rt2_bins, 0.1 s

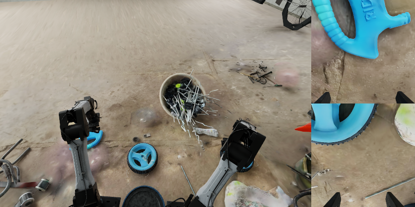R 302 -450 162, -13 5 -99, -99 1 13, 60. L 456 376 133, 4 1 -100, 95 31 4, 84. Camera -81 -60 1009, 67 4 -75, 6 -100 0

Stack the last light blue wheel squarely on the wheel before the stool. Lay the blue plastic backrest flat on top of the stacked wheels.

0 126 120 126 127 125 114 94 127 139 128 128 128 135 28
